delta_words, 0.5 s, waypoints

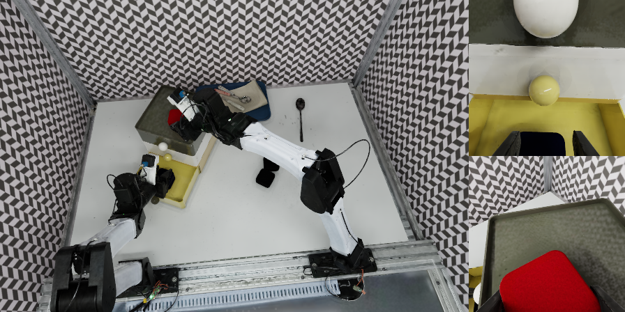R -179 699 530, -75 47 46, 52 0 85, 68. L -253 846 427, 30 40 86, 95 -3 -32, 43. Camera 942, -1 87 49, 100 2 0

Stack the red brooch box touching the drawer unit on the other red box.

R right 0 tipaway 0 open 16 L up 13 away 6 tipaway 3 open 1
